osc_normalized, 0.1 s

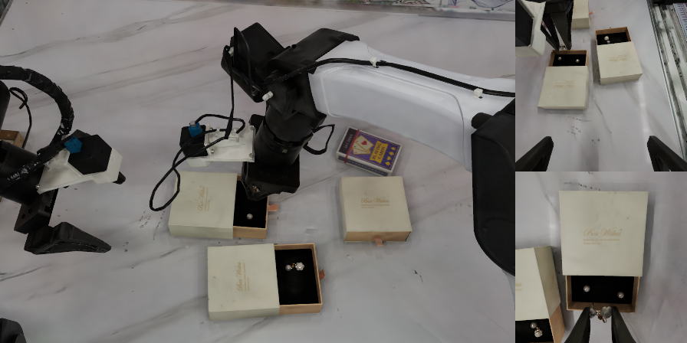R 281 40 76, -4 26 -96, 100 4 -2, 22. L 198 215 131, 4 -73 -68, -100 -3 -2, 92. Camera -111 9 707, 55 4 -83, 8 -100 1

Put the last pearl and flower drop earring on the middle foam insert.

[-0.041, -0.024, -0.001, -0.006, -0.001, 0.015, 0.59, 0.000, 0.000, 0.000, 0.000, 0.000, 0.000, -1.00]
